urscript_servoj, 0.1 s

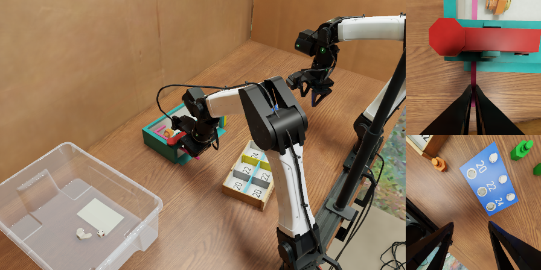R joints -12 78 59 -69 -5 -69, 223 -282 138, 4 8 -100, 84 -55 -1, 59. L joints -21 116 81 -36 -7 -17, 427 103 57, 34 -1 -94, -6 -100 -1, 7. Camera -44 666 779, 46 -60 -66, -79 -61 0
servoj([-0.2084, 1.3567, 1.0262, -1.2123, -0.0926, -1.1974]) # right
rq_move(90) # right
servoj([-0.3748, 2.0311, 1.4132, -0.6198, -0.1160, -0.2965]) # left
rq_move(234) # left

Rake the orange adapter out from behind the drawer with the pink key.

rq_move(89) # right
servoj([-0.3703, 2.0558, 1.4497, -0.6301, -0.1141, -0.2950]) # left
rq_move(255) # left
